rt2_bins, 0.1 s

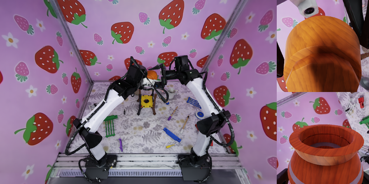R 393 -26 408, 18 94 -29, -47 -18 -86, 93. L 400 30 408, 85 -30 -43, -38 21 -90, 32. Camera -124 55 882, 64 0 -77, 0 -100 -1

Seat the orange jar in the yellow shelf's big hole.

0 128 128 127 128 128 128 1 128 128 128 128 128 128 255
